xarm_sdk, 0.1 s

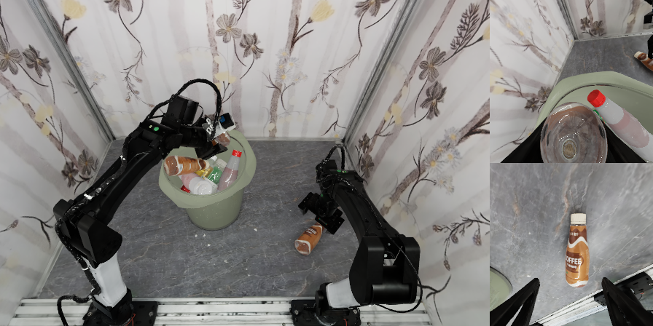R 249 -301 118, 3 2 -100, -70 -71 -3, 83. L 426 18 318, 51 -60 -61, -86 -34 -38, 58. Camera -128 -40 869, 64 -3 -77, -1 -100 2
right.set_servo_cartesian([249.1, -301.3, 117.7, -178.1, -0.7, -44.8])
right.set_gripper_position(786)
left.set_servo_cartesian([426.5, 18.3, 318.5, -148.5, -43.9, -91.4])
left.set_gripper_position(550)

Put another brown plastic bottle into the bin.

right.set_servo_cartesian([238.3, -304.0, 116.3, -180.5, 0.6, -46.4])
left.set_servo_cartesian([432.3, 13.0, 333.5, -143.6, -47.0, -95.8])
left.set_gripper_position(173)
